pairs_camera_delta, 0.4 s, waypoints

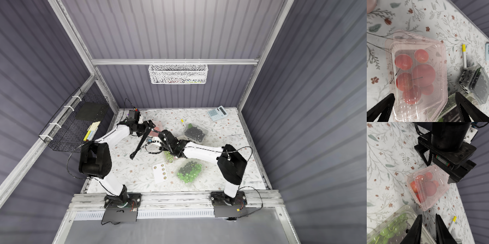R -147 106 830, -54 -14 83, 25 -97 0, 22. L -245 51 940, 34 11 94, 83 -50 -24, 90. Camera 889, 0 -63 -78

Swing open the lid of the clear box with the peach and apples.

R: position x=-24 y=+24 z=+35 rotation rx=+7.1 ry=+14.6 rz=-8.1 grip=+1 | L: position x=-12 y=+23 z=+10 rotation rx=-4.7 ry=-2.8 rz=+0.4 grip=+1
